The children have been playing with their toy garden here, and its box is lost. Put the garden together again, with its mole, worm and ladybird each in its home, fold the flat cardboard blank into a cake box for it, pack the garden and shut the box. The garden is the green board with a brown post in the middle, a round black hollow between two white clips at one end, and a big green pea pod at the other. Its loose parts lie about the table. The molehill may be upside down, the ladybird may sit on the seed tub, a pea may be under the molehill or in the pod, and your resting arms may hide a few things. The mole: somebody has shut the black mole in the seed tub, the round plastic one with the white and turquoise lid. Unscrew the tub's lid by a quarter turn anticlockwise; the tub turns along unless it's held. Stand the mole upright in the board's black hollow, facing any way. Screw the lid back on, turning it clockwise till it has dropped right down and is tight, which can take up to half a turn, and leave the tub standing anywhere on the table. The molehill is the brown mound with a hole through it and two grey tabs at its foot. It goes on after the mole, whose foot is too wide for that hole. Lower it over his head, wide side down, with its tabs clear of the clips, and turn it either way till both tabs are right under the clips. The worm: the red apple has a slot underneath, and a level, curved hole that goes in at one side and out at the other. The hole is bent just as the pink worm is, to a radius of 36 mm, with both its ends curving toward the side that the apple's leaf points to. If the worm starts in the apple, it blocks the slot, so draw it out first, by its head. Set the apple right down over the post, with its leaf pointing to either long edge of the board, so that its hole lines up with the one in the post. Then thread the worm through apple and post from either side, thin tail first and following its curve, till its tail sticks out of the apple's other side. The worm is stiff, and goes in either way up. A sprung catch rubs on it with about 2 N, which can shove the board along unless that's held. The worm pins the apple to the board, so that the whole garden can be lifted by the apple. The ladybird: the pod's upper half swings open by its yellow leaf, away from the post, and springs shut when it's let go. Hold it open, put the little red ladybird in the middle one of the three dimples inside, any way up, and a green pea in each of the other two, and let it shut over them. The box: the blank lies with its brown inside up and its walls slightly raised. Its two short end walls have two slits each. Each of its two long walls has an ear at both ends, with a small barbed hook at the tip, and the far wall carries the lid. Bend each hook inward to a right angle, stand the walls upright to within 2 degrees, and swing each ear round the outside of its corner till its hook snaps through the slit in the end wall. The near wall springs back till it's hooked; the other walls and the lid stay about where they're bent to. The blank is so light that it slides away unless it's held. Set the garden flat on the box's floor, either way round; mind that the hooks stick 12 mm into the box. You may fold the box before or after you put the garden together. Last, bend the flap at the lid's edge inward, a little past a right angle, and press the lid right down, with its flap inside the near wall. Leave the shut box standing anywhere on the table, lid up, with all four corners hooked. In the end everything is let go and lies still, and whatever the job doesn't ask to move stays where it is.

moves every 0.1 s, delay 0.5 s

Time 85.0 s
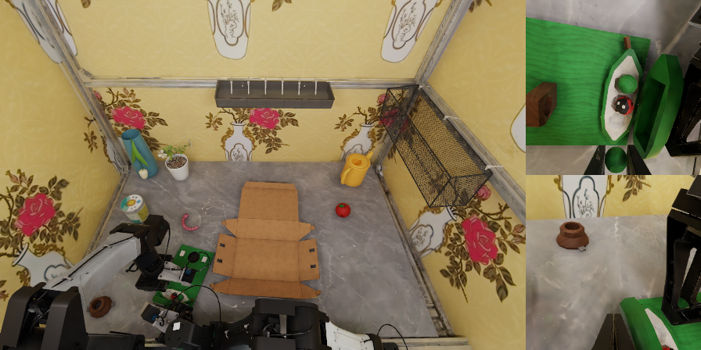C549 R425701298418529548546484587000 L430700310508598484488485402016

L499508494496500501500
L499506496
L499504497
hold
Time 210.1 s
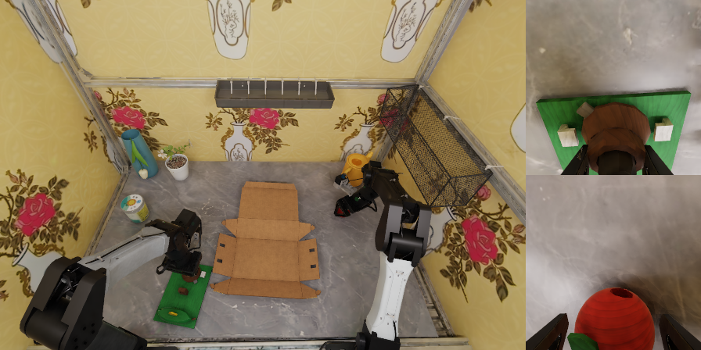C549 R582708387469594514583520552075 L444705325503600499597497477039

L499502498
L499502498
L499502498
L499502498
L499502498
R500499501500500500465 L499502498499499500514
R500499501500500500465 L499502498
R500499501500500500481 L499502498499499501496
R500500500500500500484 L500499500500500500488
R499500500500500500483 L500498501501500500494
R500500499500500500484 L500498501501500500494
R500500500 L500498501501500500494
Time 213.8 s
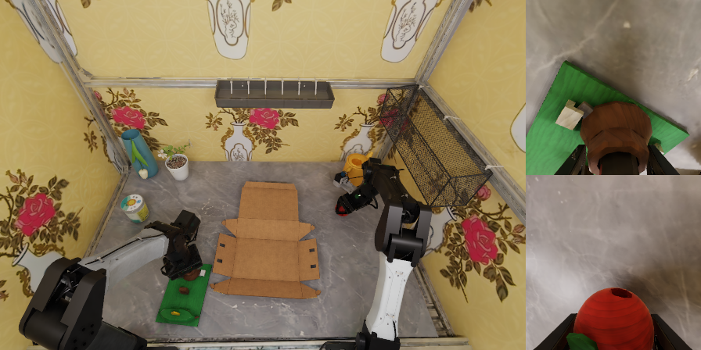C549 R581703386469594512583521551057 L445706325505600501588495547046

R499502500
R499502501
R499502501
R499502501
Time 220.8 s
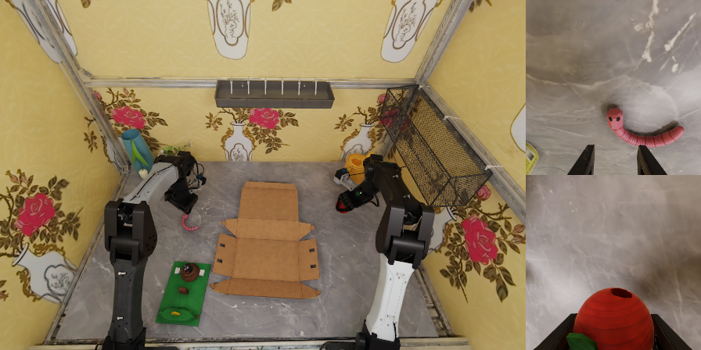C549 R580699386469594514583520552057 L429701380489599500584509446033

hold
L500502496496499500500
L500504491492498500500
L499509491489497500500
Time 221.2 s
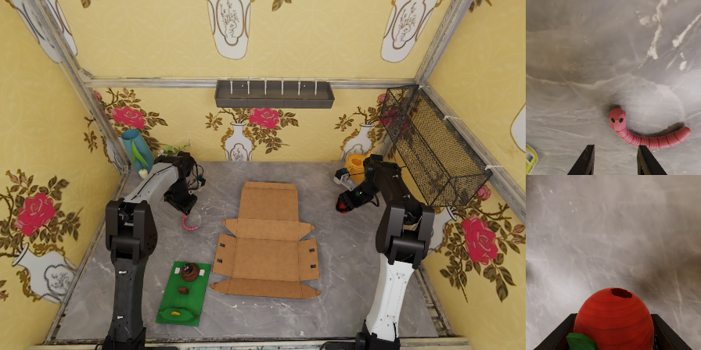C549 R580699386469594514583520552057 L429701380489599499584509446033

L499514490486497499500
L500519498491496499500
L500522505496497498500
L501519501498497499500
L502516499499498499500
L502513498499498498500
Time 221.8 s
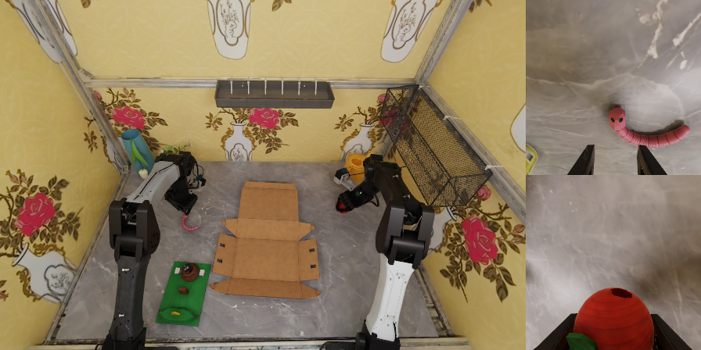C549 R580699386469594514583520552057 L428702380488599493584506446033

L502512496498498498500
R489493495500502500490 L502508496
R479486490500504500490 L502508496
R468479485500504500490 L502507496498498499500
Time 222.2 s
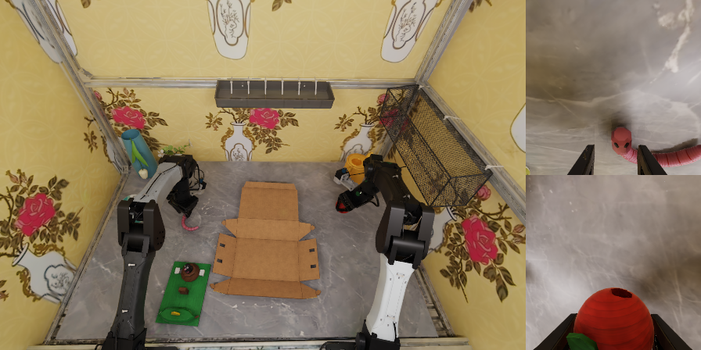C549 R580699386469594514583520552057 L428708381488599489585504447033

R463468487504503499490 L503505497
R463463488506503498490 L503504497
R477472494505503498490 L503504498
R478478492504504498490 L503504498
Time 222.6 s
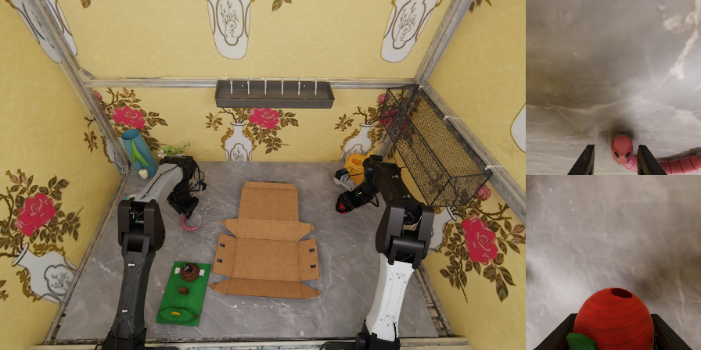C549 R578701384468594512584522550057 L428710380488599488585504447033

R477483490503504498490 L502504498
R470483484502504498490 L502504498
R475481490504503498490 L501503498
R475480491505503498490 L501502498500500499467
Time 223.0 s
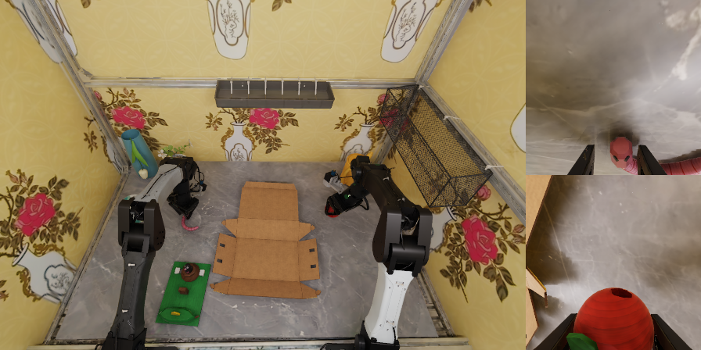C549 R565693378467594512583523550057 L428710380488598488585504447033

R475482490504504497490 L501502499500500499467
R470483486503504497490 L500500500501500500485
R476484491504504497490 L500499500500500500485
R475485490504504498490 L500499500500500500485
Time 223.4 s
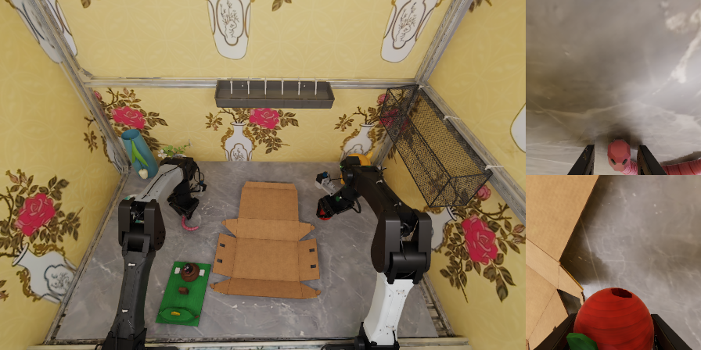C549 R555690373467594511584523549057 L428710380489599487586503448033

R475485490505505498490
R470485487504505498490
R476486491505504498490
R475486492505504499490
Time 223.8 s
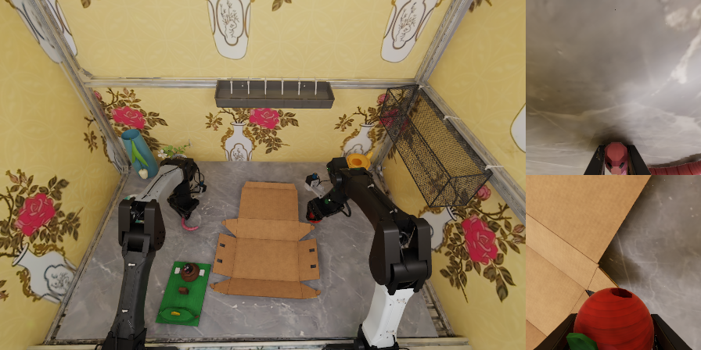C549 R545687367468594511584523549057 L428711379489598486586502449015

R475488491505505499490
R469487488505505498490
R475487492505504499490
R475487492506504499490 L500497499
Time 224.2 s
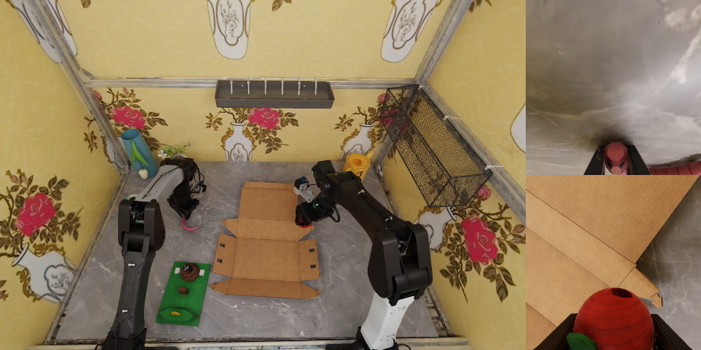C549 R535685361469594511585523548057 L428711379489598486586502449015

R474488492506505499490 L500495498
R469489489506505499490 L500493496
R474488492506504500490 L500493496
R474489493506505500490 L500490495
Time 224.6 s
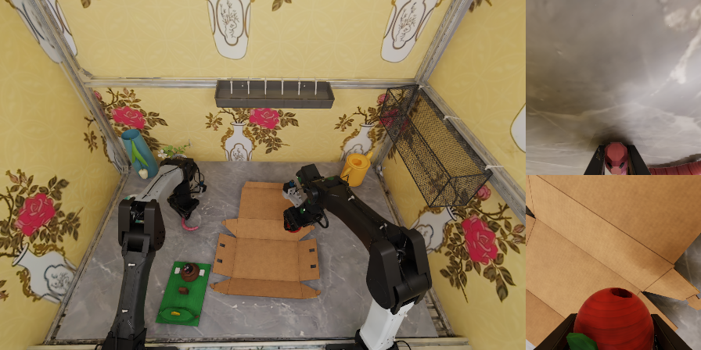C549 R525684356469595511585522548057 L428711379489598486586502449015

R473489493506505500490 L500486494
R467489490506505500490 L500483493
R473489494506504501490 L500483494
R472489495506505501490 L498482495501502500490
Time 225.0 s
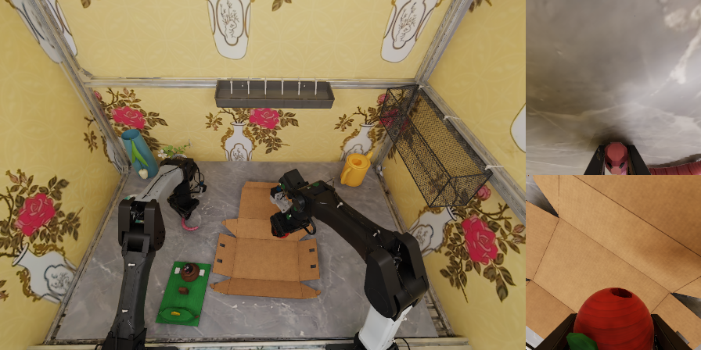C549 R515683350470595511585522548057 L428711379489598486586502449015

R470489497507505501490 L497480496504504500490
R463489495507505501490 L496479498506505499490
R468490499507504501490 L496479501507505499490
R467493500506505501490 L493479500507506499490
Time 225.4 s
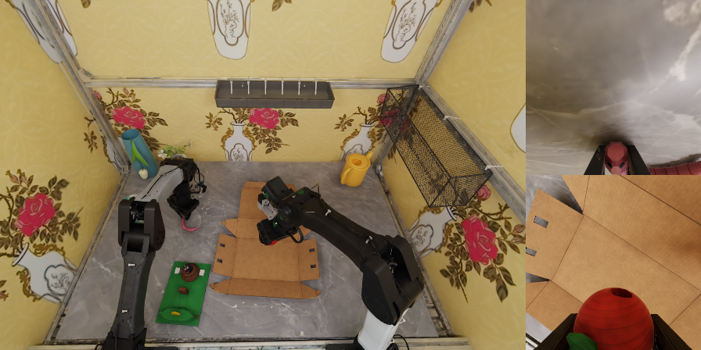C549 R505683343471595510585521548057 L428711378489598485586502449015

R467497499506505500490 L490481495506506500490
R462497496506505500490 L488481488505507500490
R467496497506504501490 L490481493506506500490
R467496497506504502490 L488481492506507500490
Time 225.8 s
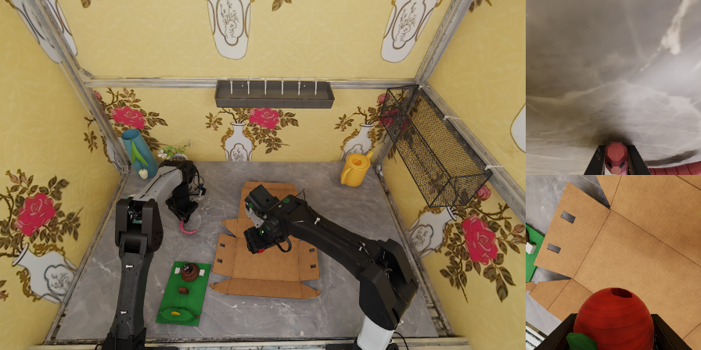C549 R496682337470595511585521548057 L428710375489598484585501447015

R466497498506504501490 L487481490506508500490
R459498496506504501490 L484482483505509501490
R463498496506503501490 L486482488505508501490
R466500494505503501490 L486482488506508501490
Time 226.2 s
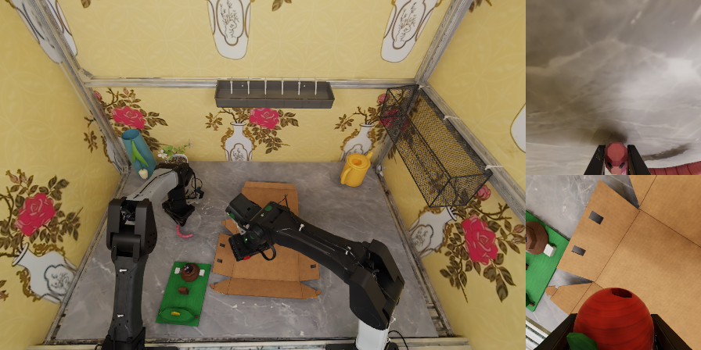C549 R486683331471595511586520548057 L425709370489598483583499444015

R467501494505504501490 L484483485506509501490
R461501493506504501490 L481483477505510502490
R466501494505503501490 L483483484505509502490
R467503493505503500490 L482483484506510502490
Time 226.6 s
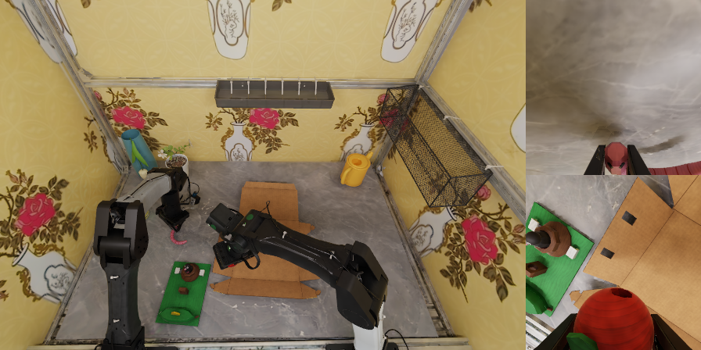C549 R475684326471595511585520548057 L422708363490598483579498439015

R467505494505504500490 L481485481505510502490
R463506492505504500490 L478485473504511502490
R470505493505503500490 L481485481504510502490
R475506495505503500490 L483485484505510502490
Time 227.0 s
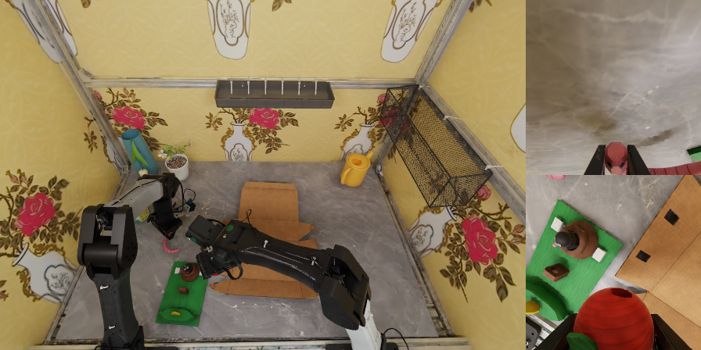C549 R464686320470595512585521549057 L418706354490598484576497435015

R480506499505504500490 L485487486504510502490
R480505502506504500490 L485489483504509502490
R482505502505504500490 L485488486504508502490
R485504502505503500490 L487489490504507502490
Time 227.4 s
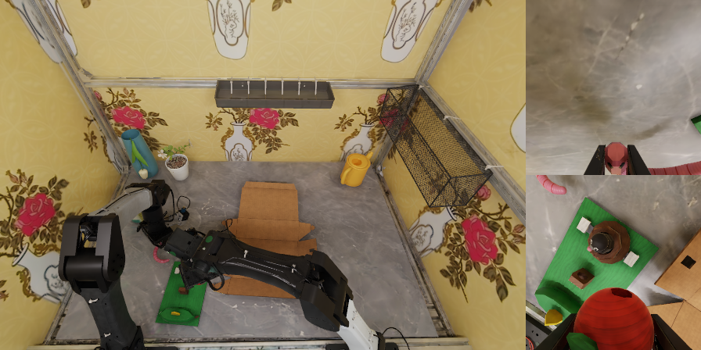C549 R453689315470595512585521549057 L413704345489598484571497430015

R488502503505503500490 L489490493504506502490
R489501505505503501490 L491491494503506503490
R489500505505503501490 L491491494503505503490
R489501504505502501490 L491490495503505503490
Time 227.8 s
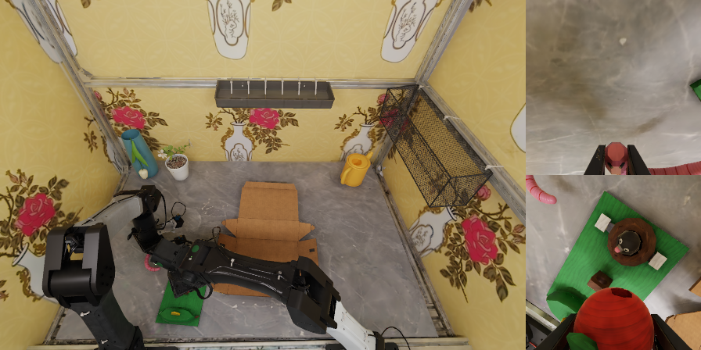C549 R448692312471595512585520548057 L410703339489598486566497425015

R489501504506502501490 L492491495503504502490
R490501504506501500490 L492491495503502502490
R492500506506502501490 L494492497503502502490
R493498507505502501490 L495492499503502502490
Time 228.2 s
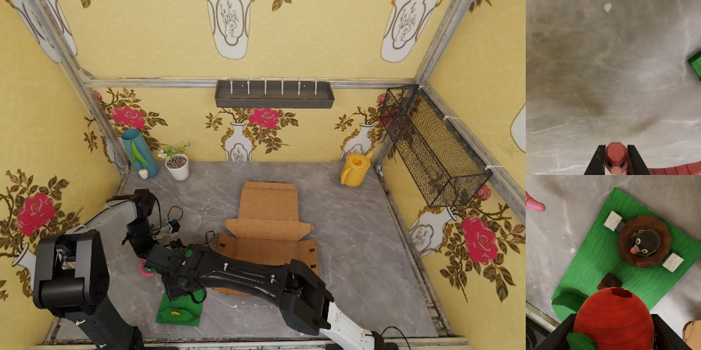C549 R446694311471595512586520548057 L408702336488598486564497423015

R495497508505502501490 L496492501503502502490
R495497508505502501490 L496492502503502502490
R495497508505502501490 L496492502503502502490
R495497508505502501490 L496492502503502502490
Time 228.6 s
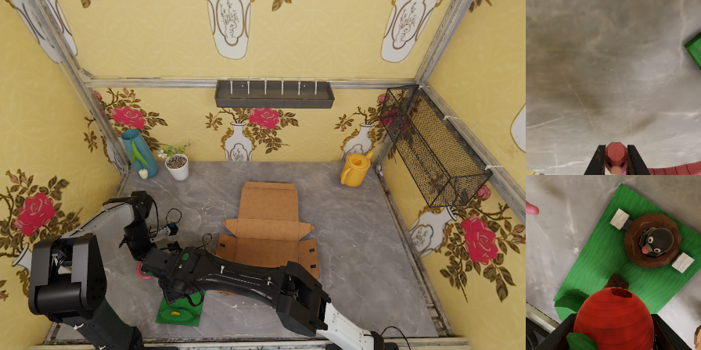C549 R444695309471595512585520548057 L407702333488598486563497422015

R496498507505502501490 L496493501503501502490
R497499505504501500490 L497496501
R497500503 L498499500
R497500501
hold
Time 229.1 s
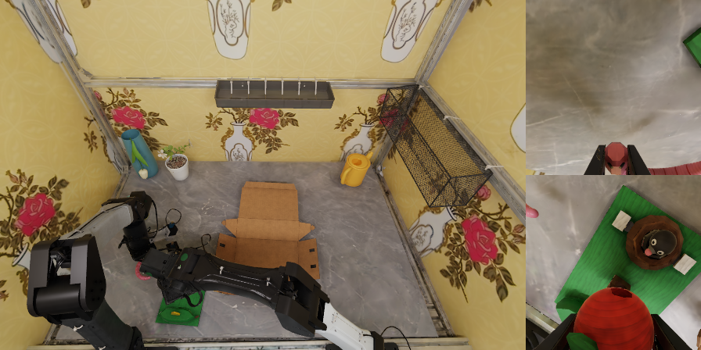C549 R443694310471595514586520548057 L407701334488598487562498422015

hold
hold
R499500499499499501490
R498500499498498501490
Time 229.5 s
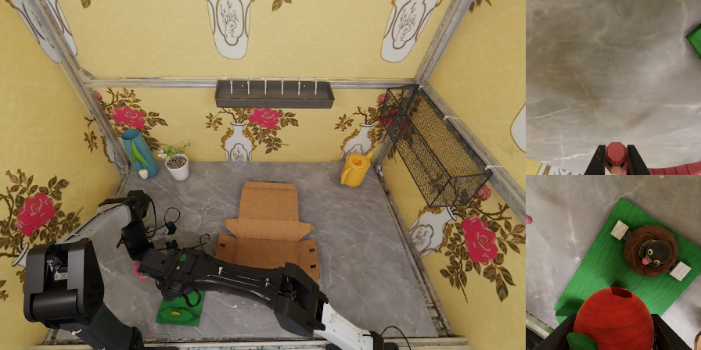C549 R443694311471594517586518548057 L406699334486598489562500421015

R498501498498498501490
R498503497497497501490
R498503498497497501490
R499503499497497501490
R500503500
R501504500
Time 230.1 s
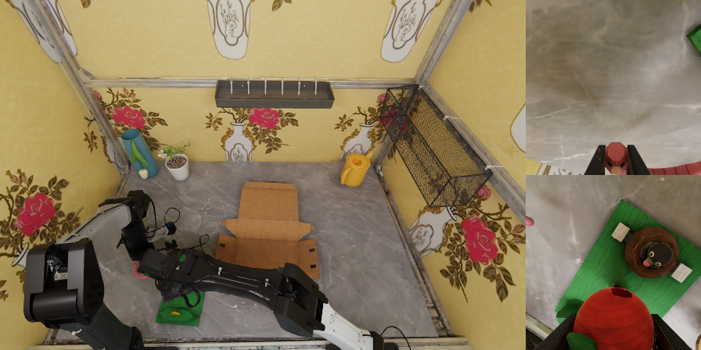C549 R442694311471594517586518548057 L406700334486598489562500421015

R501504499
R502504499
R502504499
R502504499
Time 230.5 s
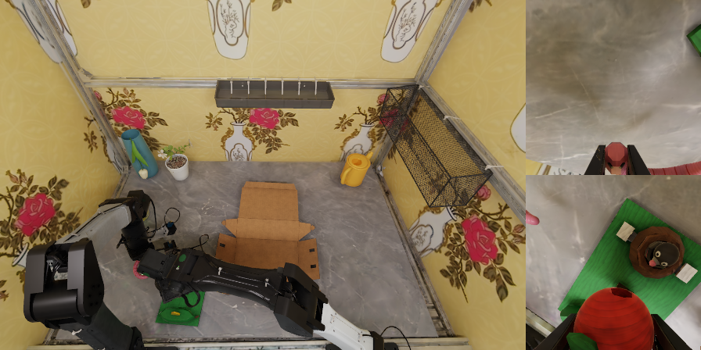C549 R441694311469594516585520548057 L406700334486598489562500421015

R502503500
R502502501
R502502501
R502502501
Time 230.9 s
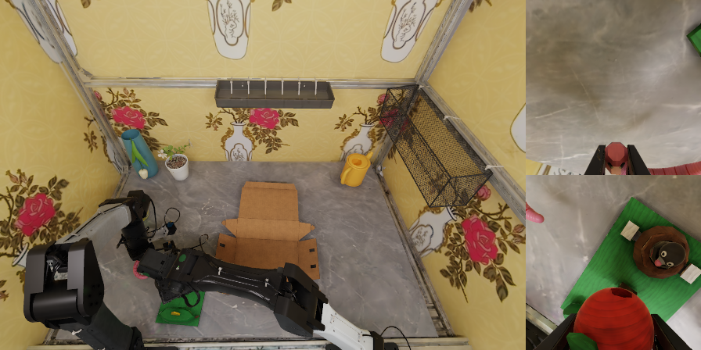C549 R441694310468594514584521550057 L406700334486598489562500421015

R501501501
hold
hold
hold
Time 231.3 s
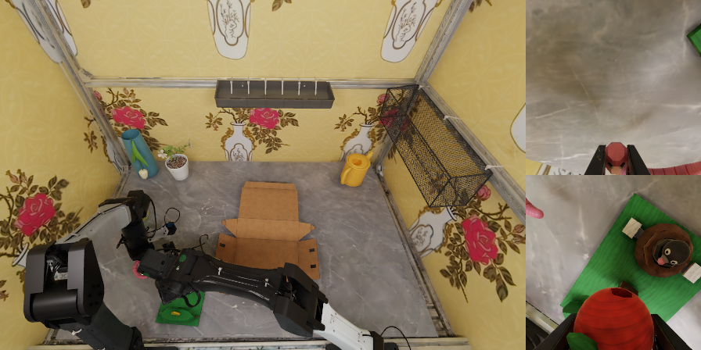C549 R441695310468594513584521550057 L406700334486598489562500421015

R500499501
R500499502
R500499503
R500499503501501500490
R500499503
R500499502
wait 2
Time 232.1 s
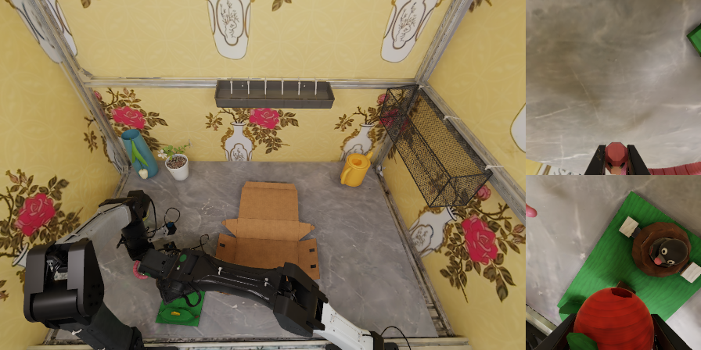C549 R442695310469594513584521550057 L406700334486598489562500421015

hold
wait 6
R500500501
hold
R500501500
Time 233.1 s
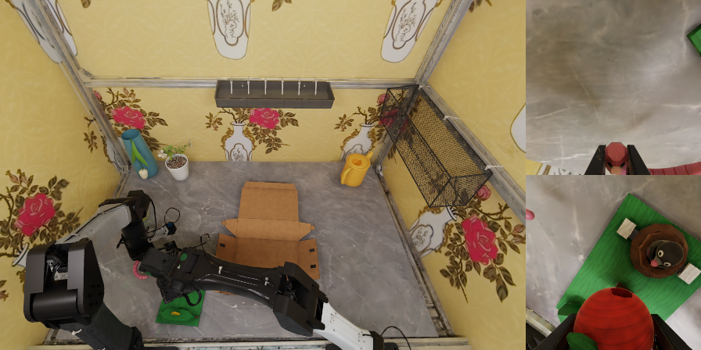C549 R442695311469594514584520550057 L406700334486598489562500421015

R500502500
R500504500
R501506500
R502508499
R502510499
R502510499
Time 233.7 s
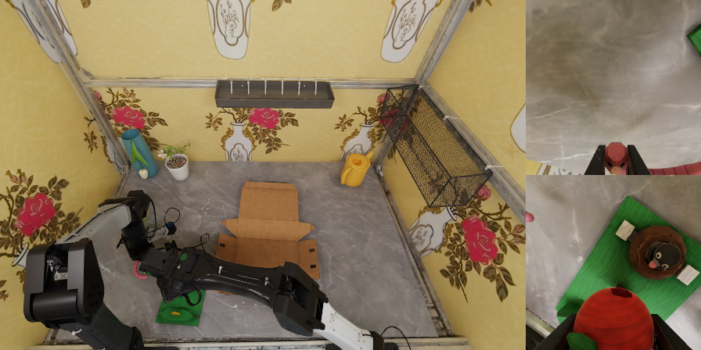C549 R442695311469594514584520550057 L406700334486598489562500421015

R502508499
R503509499
R504509498
R503505499
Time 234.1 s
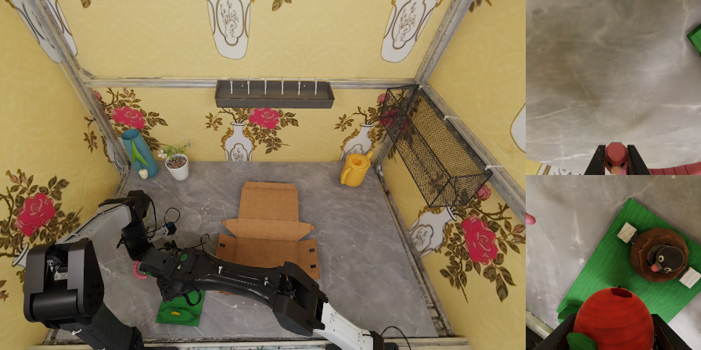C549 R442696311469594515584521550057 L406700334486598489562500421015

R502503499
R502501499
R502501499
R502501499
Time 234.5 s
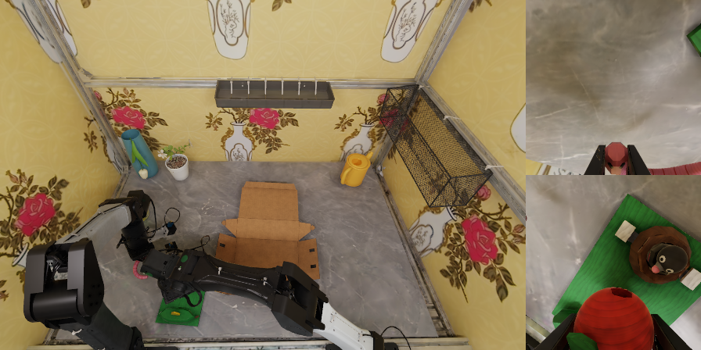C549 R442698311469594515584520549057 L406700334486598489562500421015

R502501499
R502500499
R502499499
R502498499
R502498499
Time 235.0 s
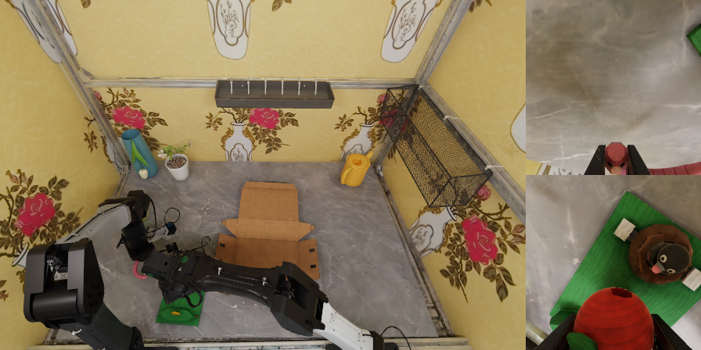C549 R442699311469594515584520549057 L406700334486598489562500421015

R502498499
R502498499
R502497499
R501496500
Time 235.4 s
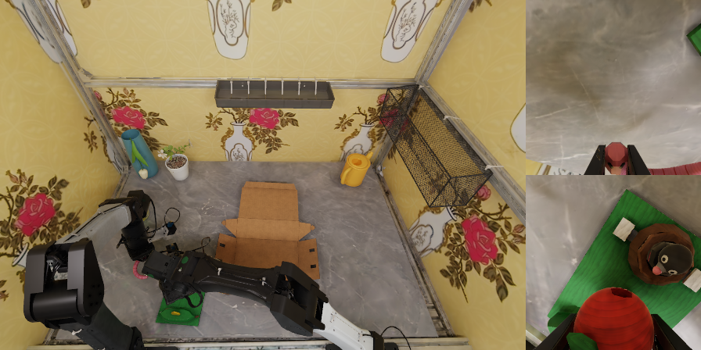C549 R442700311469594514585520549057 L406700334486598489562500421015

R501497500
R499499500500501501490
R497501501
R497507501
R497511501
R498515501
R498515500
R498512500
R497508500500500501490
R496503501
R496500501
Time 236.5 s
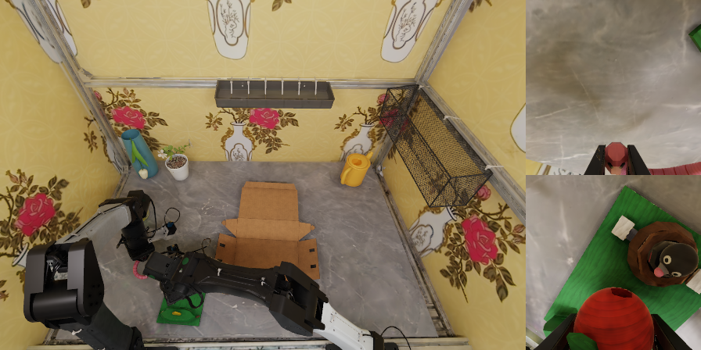C549 R443702311470594514585520549057 L406700334486598489562500421015

R496500501500501502517
R496500501500501502517
R496500501500501502514
R496500501
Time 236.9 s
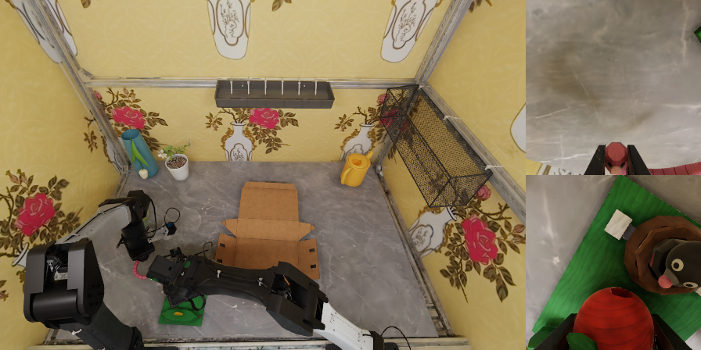C549 R443706311471595514585519549057 L406700334486598489562500421015

R496501501
R497501500
hold
hold
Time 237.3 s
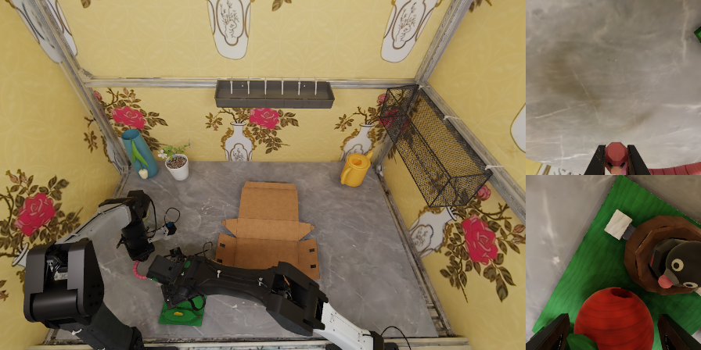C549 R443706311470594514585519549073 L406700334486598489562500421015

R504497498499500498500
R509491496499500497500
R513481494499500497500
R514471493
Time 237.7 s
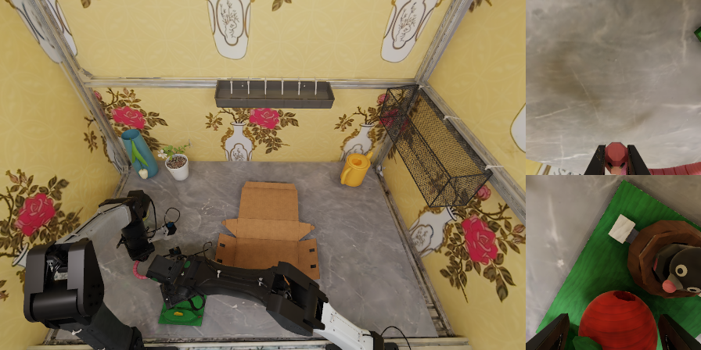C549 R442705311469594515585520549073 L406700334486598489562500421015

R510466494500499500500
R506466496501499502500
R499473500506497505493
R495477503511494507493
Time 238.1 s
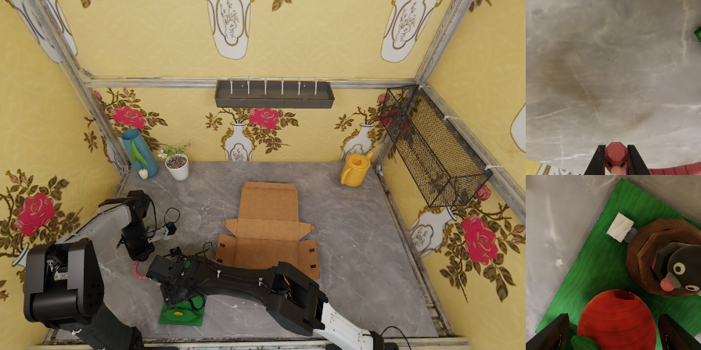C549 R444706311471595514585519548073 L406700334486598489562500421015

R497480502515491508487
R498481500518489509490
R497480497519487510486
R494479496520487511490
